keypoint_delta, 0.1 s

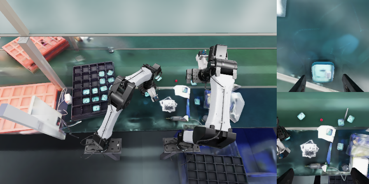R 302 624 431, -1 90 44, 100 1 1, 95. L 66 901 498, 0 100 0, -87 0 -50, 61. Camera 929, 1 87 49, 100 -1 0

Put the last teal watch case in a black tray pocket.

R500500500495500500504500500 L501507501495499499503500503
